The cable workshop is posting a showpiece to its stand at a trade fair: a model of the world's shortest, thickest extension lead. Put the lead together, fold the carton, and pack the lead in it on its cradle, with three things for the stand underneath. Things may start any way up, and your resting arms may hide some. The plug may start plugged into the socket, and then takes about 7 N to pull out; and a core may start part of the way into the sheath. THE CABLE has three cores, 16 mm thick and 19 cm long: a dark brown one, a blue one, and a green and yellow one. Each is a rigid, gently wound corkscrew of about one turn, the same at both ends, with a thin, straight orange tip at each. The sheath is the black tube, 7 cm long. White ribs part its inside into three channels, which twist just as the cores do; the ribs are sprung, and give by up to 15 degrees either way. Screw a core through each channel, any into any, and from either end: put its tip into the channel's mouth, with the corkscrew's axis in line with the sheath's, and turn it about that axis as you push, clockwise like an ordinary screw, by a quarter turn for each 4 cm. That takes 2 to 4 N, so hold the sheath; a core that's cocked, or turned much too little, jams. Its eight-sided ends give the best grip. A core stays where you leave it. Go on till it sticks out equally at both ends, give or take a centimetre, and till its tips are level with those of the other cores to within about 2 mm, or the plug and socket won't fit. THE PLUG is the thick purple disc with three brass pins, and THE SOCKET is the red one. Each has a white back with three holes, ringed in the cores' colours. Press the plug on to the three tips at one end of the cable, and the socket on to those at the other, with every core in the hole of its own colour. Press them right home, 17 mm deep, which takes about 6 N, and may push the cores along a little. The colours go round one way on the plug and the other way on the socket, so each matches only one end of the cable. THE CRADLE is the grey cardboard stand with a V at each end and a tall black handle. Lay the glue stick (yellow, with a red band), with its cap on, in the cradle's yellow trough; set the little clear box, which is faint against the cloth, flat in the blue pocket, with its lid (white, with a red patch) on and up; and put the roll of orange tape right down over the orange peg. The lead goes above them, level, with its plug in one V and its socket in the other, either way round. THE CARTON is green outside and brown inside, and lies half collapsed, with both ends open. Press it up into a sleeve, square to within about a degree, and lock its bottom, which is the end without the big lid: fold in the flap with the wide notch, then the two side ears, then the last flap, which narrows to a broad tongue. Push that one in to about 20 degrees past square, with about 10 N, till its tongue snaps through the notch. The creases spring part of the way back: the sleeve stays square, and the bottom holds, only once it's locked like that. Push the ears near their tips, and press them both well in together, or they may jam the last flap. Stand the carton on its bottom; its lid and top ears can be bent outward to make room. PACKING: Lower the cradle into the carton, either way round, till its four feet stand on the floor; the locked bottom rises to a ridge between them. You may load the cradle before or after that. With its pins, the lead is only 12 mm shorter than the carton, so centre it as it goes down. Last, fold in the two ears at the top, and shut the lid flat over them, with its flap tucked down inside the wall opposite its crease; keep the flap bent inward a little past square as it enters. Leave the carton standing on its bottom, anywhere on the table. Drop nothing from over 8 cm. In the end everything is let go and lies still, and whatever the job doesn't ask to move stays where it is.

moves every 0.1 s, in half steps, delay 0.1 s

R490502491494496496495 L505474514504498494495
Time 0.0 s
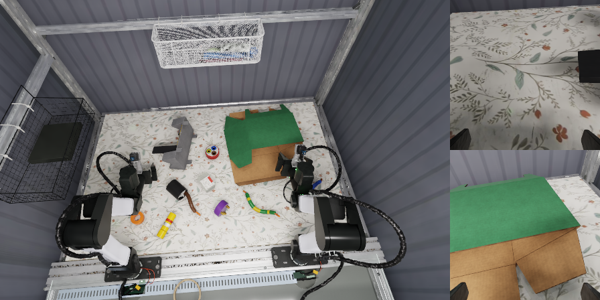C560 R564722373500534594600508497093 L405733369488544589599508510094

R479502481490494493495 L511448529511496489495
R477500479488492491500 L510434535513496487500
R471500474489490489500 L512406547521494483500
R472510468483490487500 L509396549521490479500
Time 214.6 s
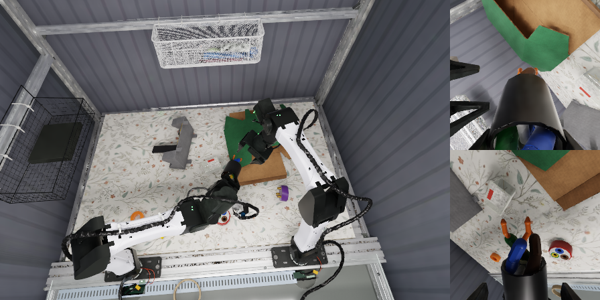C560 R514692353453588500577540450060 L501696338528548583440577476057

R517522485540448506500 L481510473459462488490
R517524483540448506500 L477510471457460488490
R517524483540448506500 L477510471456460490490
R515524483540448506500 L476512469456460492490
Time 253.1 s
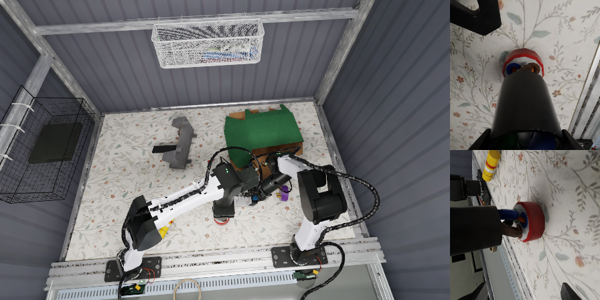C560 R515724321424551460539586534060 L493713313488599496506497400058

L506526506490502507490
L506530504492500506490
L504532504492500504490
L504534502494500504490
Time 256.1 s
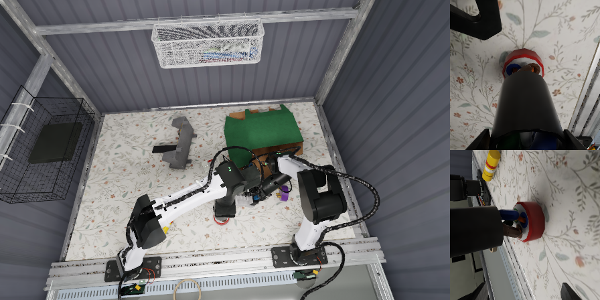C560 R515724321424551460539586534060 L493713313488599496505497400086

L492496498
L492496498
L494494498
L494494498
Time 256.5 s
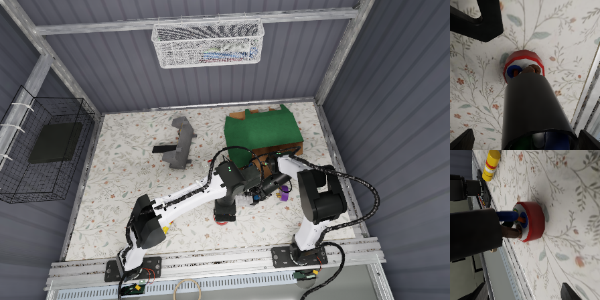C560 R515724321424551460539586534060 L493713313488599496506496400088

L494494498
L494494498
L494494498
L494494498
L494494498
L494494498
L494494498
L494494498
L494494498
L494494498
L494494498
L494494498
L494494498
L496474496500500492500
L498452496505500484500
L498420494511500475500
L498388492516500467500
L484354493522500459500
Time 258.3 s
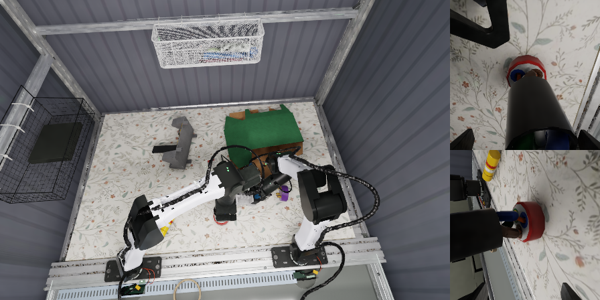C560 R515724321424551460539586534060 L495709314495600500505500400088

L472332497526500455500
L460350502518492455500
L452378505510484456500
L451420513500476458500
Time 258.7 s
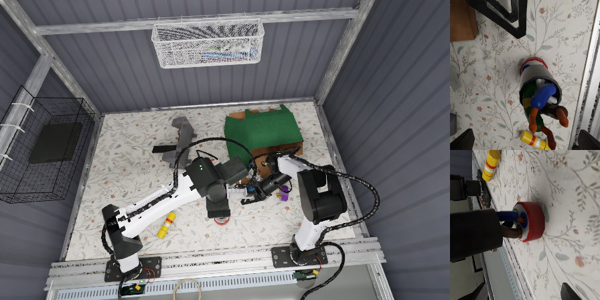C560 R515724321424551460539586534060 L491690316516598511510509401088

L457452516494472460500
L469466518492468458500
L479464523494466454500
L483458523495466450500
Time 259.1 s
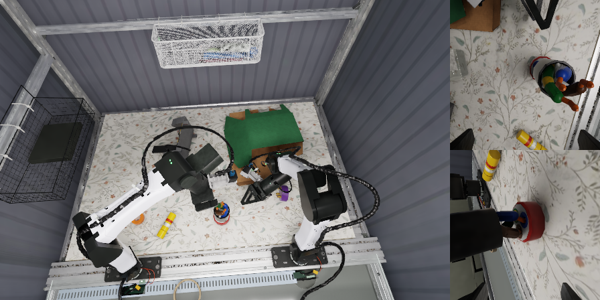C560 R515724321424551460539586534060 L482689320527596511529503404088

L483452525497466446500
L485450527497466446500
L487450527499466446500
L489448527499468446500
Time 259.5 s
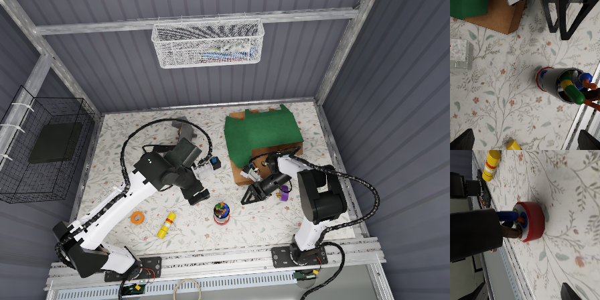C560 R515724321424551460539586534060 L477689326542589515548492413088

L489448527499468448500
L486446529499468448500
L488446529501468448500
L487446527501468448500
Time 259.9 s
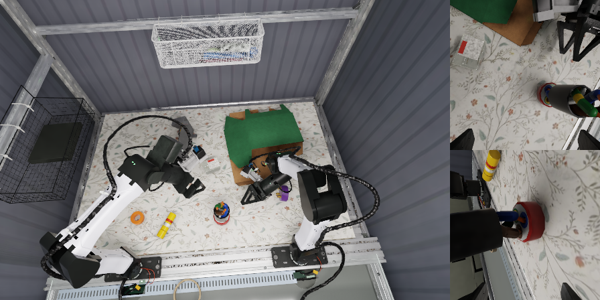C560 R515724321424551460539586534060 L472689332554581522563479425088

L486442529503468446500
L486442531503468446500
L484442531505468448500
L484446531505468448500
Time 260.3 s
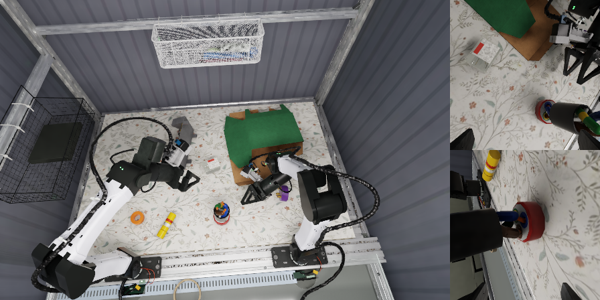C560 R515724321424551460539586534060 L466689338563571532572463441088

L482450531505468448500
L478452531507468448500
L476454533509470448500
L474456533509470450500
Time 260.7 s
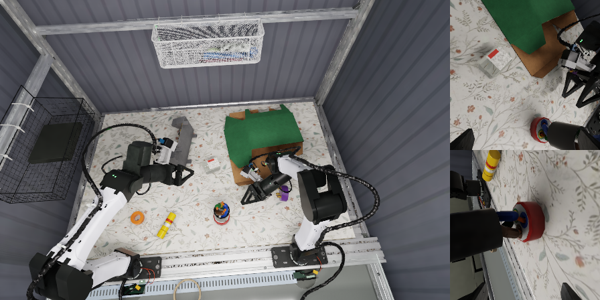C560 R515724321424551460539586534060 L460692343567561542574447459088

L472456535511470450500
L472456535513470451500
L470456534512468453500
L468454538514468453500
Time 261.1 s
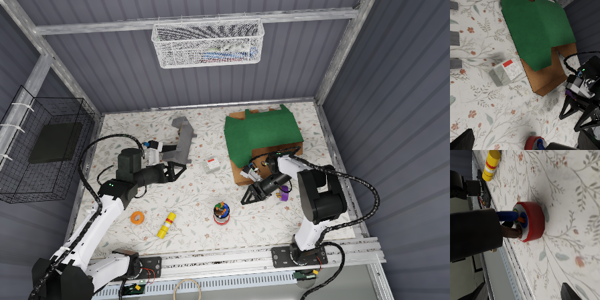C560 R515724321424551460539586534060 L453697347567551554570432478088

L466452540514466455500
L464458544514464455500
L462462544514464457500
L457466548514462459500
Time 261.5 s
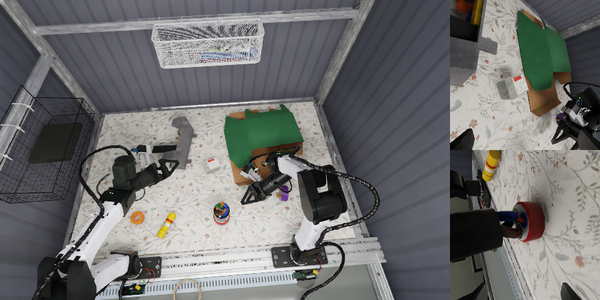C560 R515724321424551460539586534060 L446702352563541566559419495088

L453470552512460461500
L453470554512460461500
L451468552512458459500
L449464549514458459500
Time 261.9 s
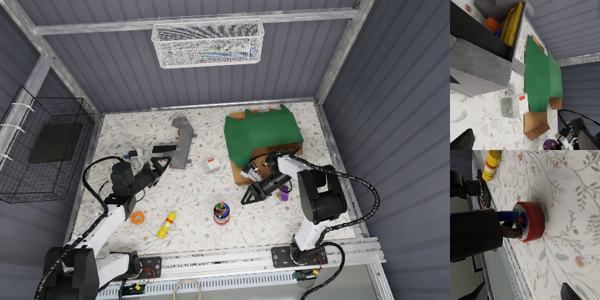C560 R515724321424551460539586534060 L439707358553535577544411510088

L449462547514458459500
L447460547516458461500
L447460547516458461500
L445462547516458461500
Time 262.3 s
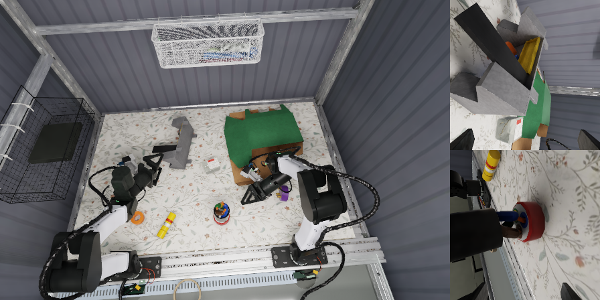C560 R515724321424551460539586534060 L432711363541530586524405521088

L445464547516458461500
L443464547516458461500
L446462545516460463500
L458454536517470473500
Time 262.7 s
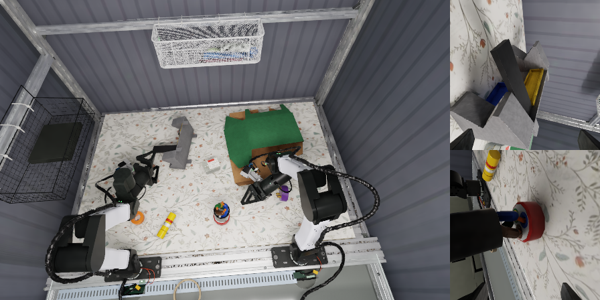C560 R515724321424551460539586534060 L424715368527527592502404527088

L464448534519474477500
L468444536519476479500
L470448536519478481500
L478446533519484487500
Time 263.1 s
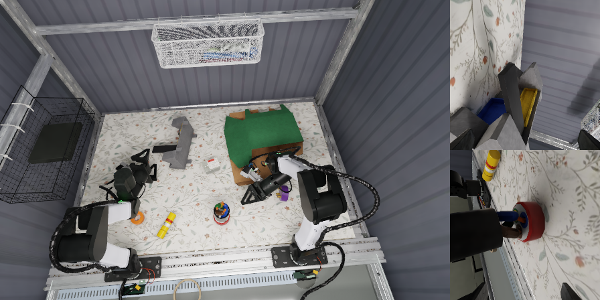C560 R515724321424551460539586534060 L420717370518526595488405528088

L480436535523488489500
L482430537524488491500
L484432535522490493500
L490436530522494495500
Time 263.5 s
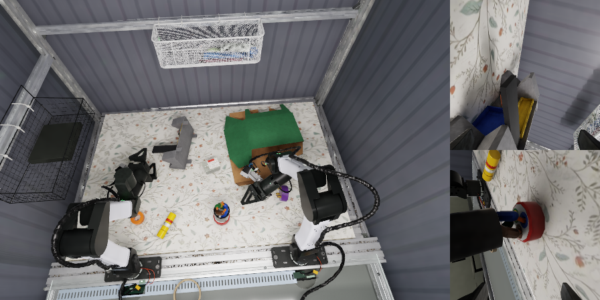C560 R515724321424551460539586534060 L417717372513525596482405527088

L495436526520498497500
L499442522518500499500
L503448516516502501500
L505452512516504501500
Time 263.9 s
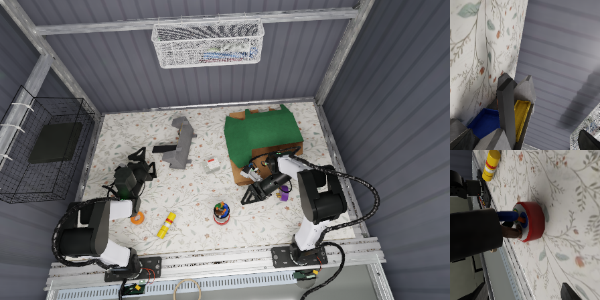C560 R515724321424551460539586534060 L417716373512524596481405526088

L505452512516504501500
L505452512516504501500
L503452514516502501500
L503452514516502501500
L503454512514502501500
L503454512514502501500
L503454512514502501500
L503454512514502501500
L503454512514502501500
L503454512514502501500
L503462510512502501500
L504478506508502500500
L504490504
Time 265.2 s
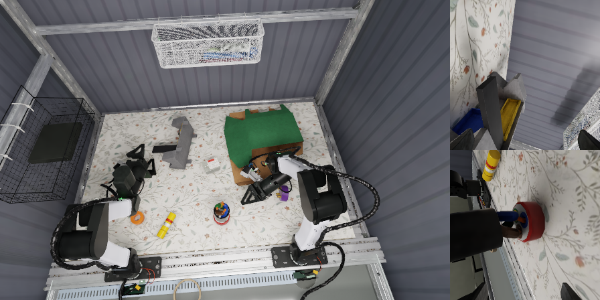C560 R515724321424551460539586534060 L417712374512519597481404521088

L504492504
L504492502
L504492502
L504494502
L504494502
L504492502
L504494502
L504494502
L504494502
L504494502
L502494502
L502494502
L502496502
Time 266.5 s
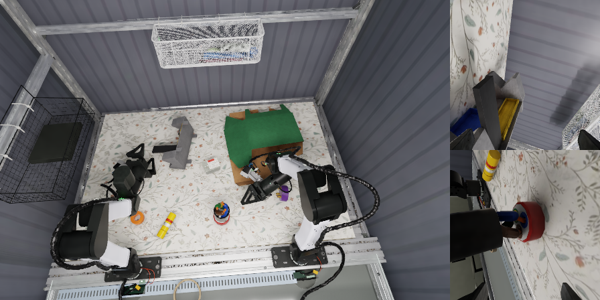C560 R515724321424551460539586534060 L417711374513518598481404520088

L502496502
L502496502
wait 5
L502510504500500500460
L504526506500500500460
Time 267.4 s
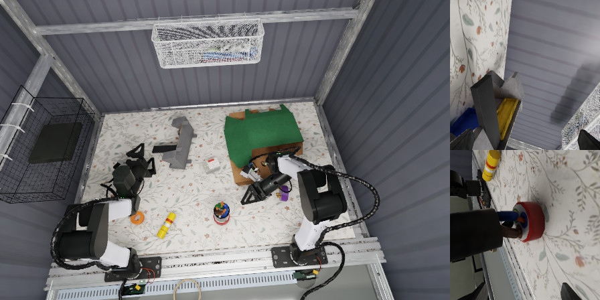C560 R515724321424551460539586534060 L417710374513517598481404519070

L506542508498500500479
L504554506
L504544504496498498500
L502532504
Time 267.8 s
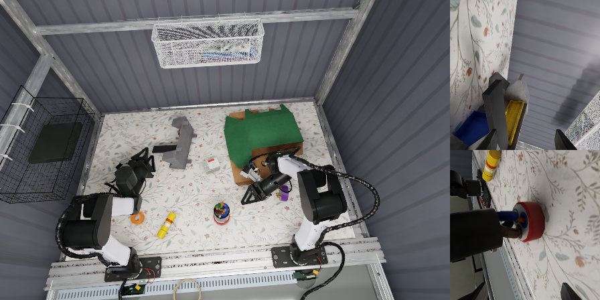C560 R515724321424551460539586534060 L418716376513518597481404521049

L502528502
L502532502
L502532502
L498528502
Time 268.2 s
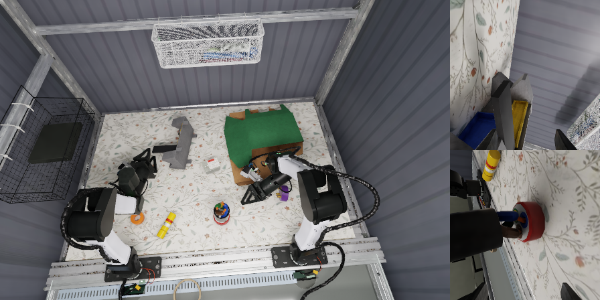C560 R515724321424551460539586534060 L419718376514517597481404520049

L498526504498496498500
L498526504
L498524504
L498520500
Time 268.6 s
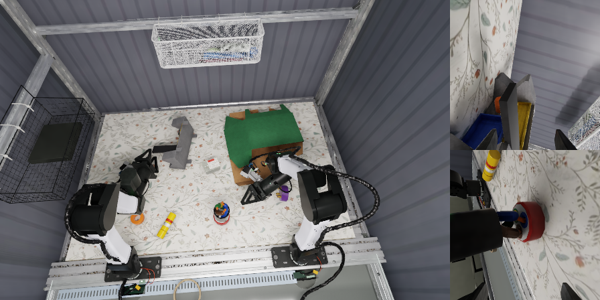C560 R515724321424551460539586534060 L419721377514517598481404519049

L496514500
L496512498496498500500
L496516498
L496516498
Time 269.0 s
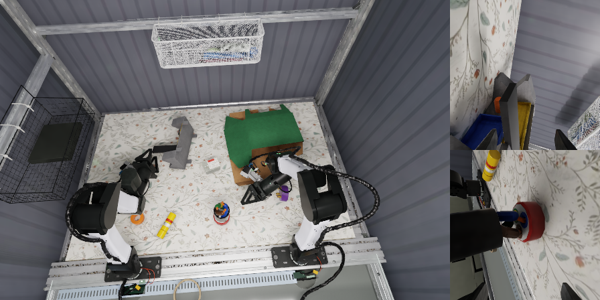C560 R515724321424551460539586534060 L420720377514516598481404518049

L496516498
L498516498
L498516498
L496516498
L496516498
L496518498
L496516498
L496516498
L496518498
L496518498
L496518498
L498518508498498498500
L497518520500498498500
L499522528
L501522528500496500500
L501526526496496500500
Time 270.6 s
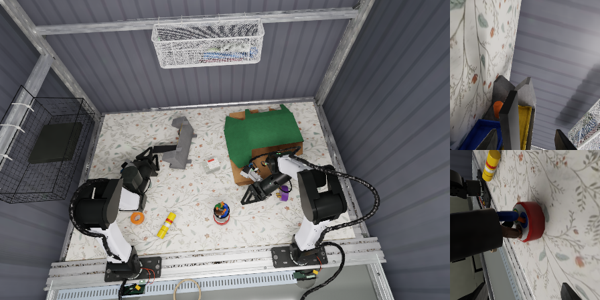C560 R515724321424551460539586534060 L420721382514514598481403517049

L503530524492496500500
L499528516492496500500
L499532514490496499500
L499538512488496499500
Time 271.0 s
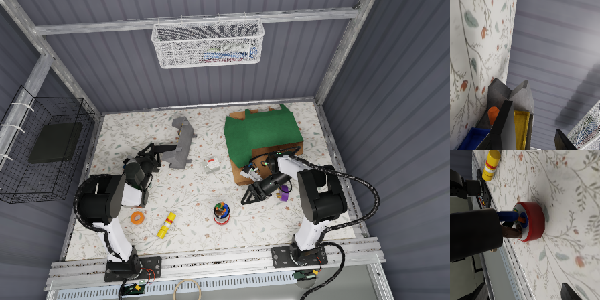C560 R515724321424551460539586534060 L420721385514513598481403515049

L499538514488498499500
L499536510488498499500
L498536506488498499500
L498536506488498499500
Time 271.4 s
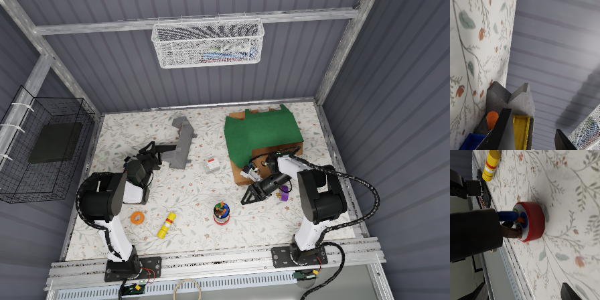C560 R515724321424551460539586534060 L421721388514513598481403515049

L500536504488498499500
L498536500488498499500
L498534492488498499500
L499532486488500497500
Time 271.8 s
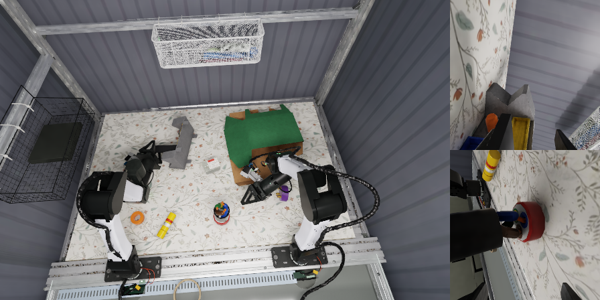C560 R515724321424551460539586534060 L421722389514513598481403515049

L499532486488500499500
L499532486488500499500
L499532488488498499500
L499532488488498499500
L499532488488498499500
L499532488488498499500
L499532488488498499500
L499530488490500499500
L499528488490500499500
L499528488490500499500
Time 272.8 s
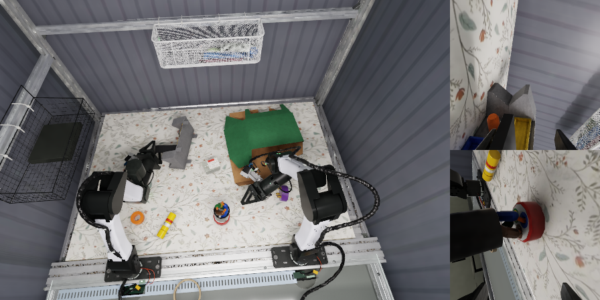C560 R515724321424551460539586534060 L421722389514514598481403516049

L499528488490498499500
L499528488490498499500
L499526488490498499500
L499526488490500499500
L499526488490500499500
L499526488492500498500
L499524488492498500500
L499524488492498500500
L499524490492498500500
L499524490492500500500
L499522490492500500500
L499524490492500500500
L499522490492498500500
L499522490492498500500
L499522490492498500500
L499524490492500500500
L499522490492500500500
L499522490492500500500
L498520492494500500500
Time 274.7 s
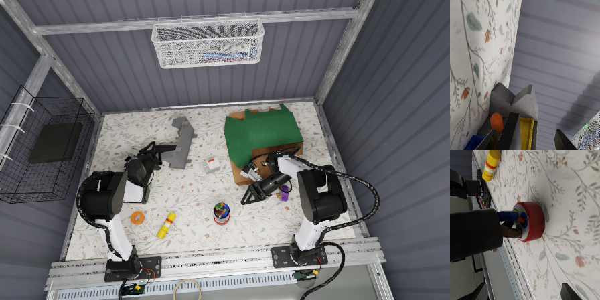C560 R515724321424551460539586534060 L421723388514515598481403517049

L498518492494500500500
L498518492494498500500
L498518492494498500500
L498518492494498500500
L498516494
L498516494
L498516494
L498518494
L498516494
L500516494
L500516494
L498516494
L498514494
L498514496
L498514496
L498514496
L498514496
L498514496
L498514496
L498512496
L500510498
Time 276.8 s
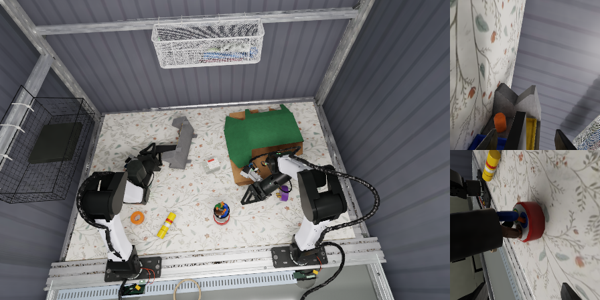C560 R515724321424551460539586534061 L421725388513517598481404519049

L500506498
L500504500
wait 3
L500502500500502500492
L500502500500502500492
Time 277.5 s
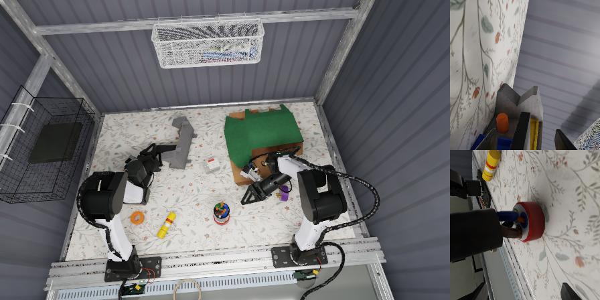C560 R515724321424551460539586534061 L421725387513517598480404520046

L500502500500502500484
L500500500500500500484
L500500500500500500484
L500500500500500500484
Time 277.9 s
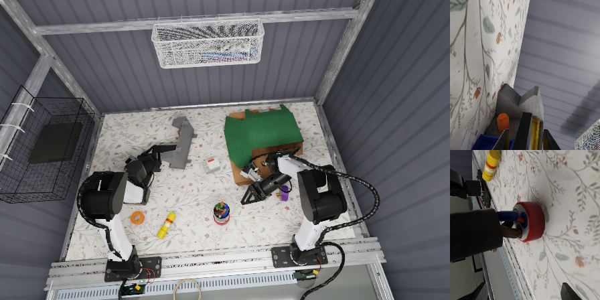C560 R515724321424551460539586534061 L421726387513518598480404520024

L500500500500500500485
L500500500500502500489
L500500500500502500491
L500506500498502500492
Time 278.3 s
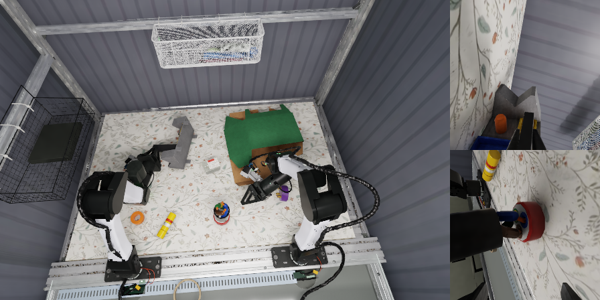C560 R515724321424551460539586534061 L420723388513513598480403516009

L504520496490502499493
L504522496490502499495
L504522496490502499495
L502522496490502501493
L502522496490502501493
L502522496490502501493
L502522496490502501493
L502522496490502501493
L502522496490502501493
L502522496490502501493
L502522496490502499493
L502522496490502499493
L502522496490502499493
L502522496490502499493
L504522496490502501493
L504520496490502499493
L504518498492502500493
L502518498492502500493
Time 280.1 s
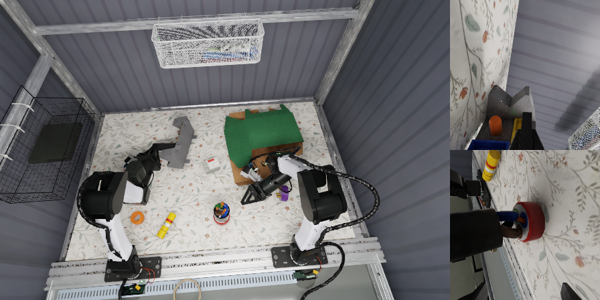C560 R515724321424551460539586534061 L420723388513513598480403515008

L502518498492502502493
L502518496492502502493
L504518496492502502493
L504518496492502502493
L504518496492502502493
L502518496492502502493
L502518496492502502493
L502518496492502502493
L502494498494502502493
L502472500
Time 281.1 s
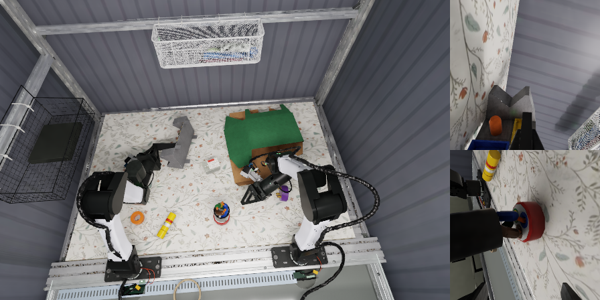C560 R515724321424551460539586534061 L420722388513513598480403516008

L502442500496502502493
L502420502
L502398504
L502380506512500503493
